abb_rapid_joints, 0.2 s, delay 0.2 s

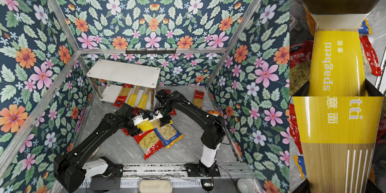R joints 38 108 101 -77 -19 -72, 268 -32 165, -13 31 -94, 93 37 0, 72. L joints -33 69 61 -53 20 30, 215 100 190, 20 -53 -82, -93 -36 1, 72. Camera -108 60 897, 63 0 -78, 0 -100 -1
T_ROB_R: MoveAbsJ [37.8,108.0,101.2,-76.8,-18.8,-72.5], vmax, fine, tool0;
T_ROB_R: g_MoveTo 72.4;
T_ROB_L: MoveAbsJ [-32.9,68.5,61.4,-53.0,20.4,30.4], vmax, fine, tool0;
T_ROB_L: g_MoveTo 72.4;

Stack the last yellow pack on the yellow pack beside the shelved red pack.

T_ROB_R: MoveAbsJ [38.0,108.1,101.0,-76.9,-18.2,-72.0], vmax, fine, tool0;
T_ROB_R: g_MoveTo 94.6;
T_ROB_L: MoveAbsJ [-32.9,68.3,61.2,-52.9,20.3,30.1], vmax, fine, tool0;
T_ROB_L: g_MoveTo 32.3;
